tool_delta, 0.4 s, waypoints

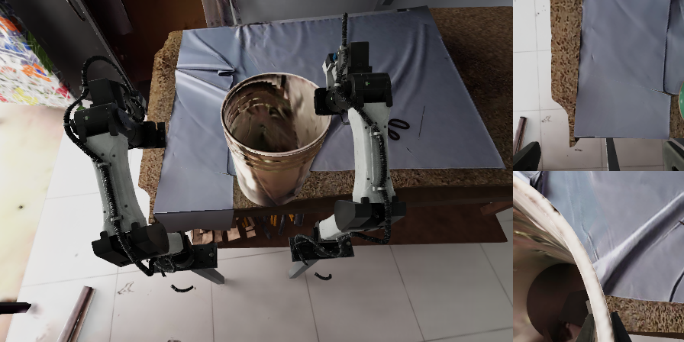R 184 561 506, -11 81 57, 99 5 12, 13. L -316 602 419, -5 89 45, 100 1 7, 94. Camera 1539, -1 88 47, 100 1 0

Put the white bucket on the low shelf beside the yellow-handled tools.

R517487474508512506488 L500500500
